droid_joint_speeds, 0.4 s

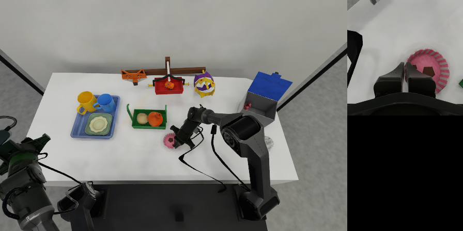R joints 25 131 -73 38 51 47, 249 -22 37, -35 35 -87, 70 72 1, 3. L joints 41 31 -30 7 32 -8, 154 472 331, 56 64 -53, -75 66 1, 21. Camera -4 5 859, 46 -1 -89, 2 -100 2

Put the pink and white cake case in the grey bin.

[0.00, -0.01, 0.00, -0.01, 0.01, 0.01, 1.00, 0.00, 0.00, 0.00, 0.00, 0.00, 0.00, 0.79]
